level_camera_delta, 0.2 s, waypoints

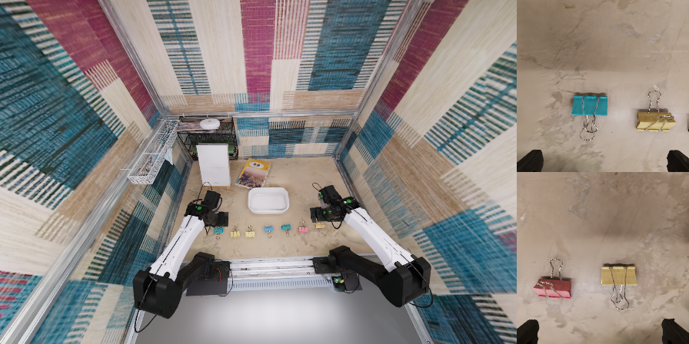R 304 769 319, -1 97 25, 100 0 3, 87. L -225 772 298, -1 97 24, 100 0 4, 87. Camera 901, -2 78 63, 100 2 0

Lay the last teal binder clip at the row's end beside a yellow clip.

done
